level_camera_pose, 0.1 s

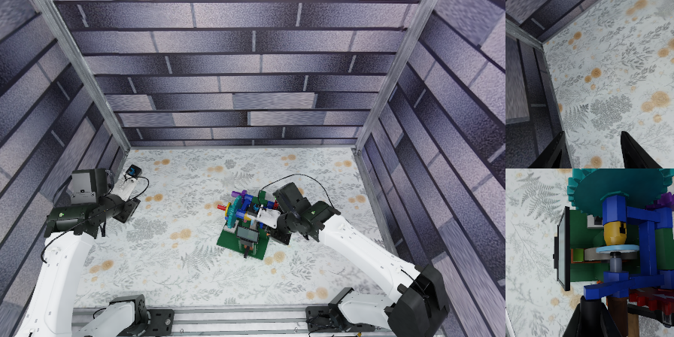R 54 727 344, -44 86 26, 33 -11 94, 17. L -377 631 394, -8 74 67, 86 39 -34, 56. Camera 903, 0 78 63, 100 0 0
R514682336456586526533489594017 L406658349492574567586539466056

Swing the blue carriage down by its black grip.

R514682336456586526533489594038 L406658349492574566586539466055
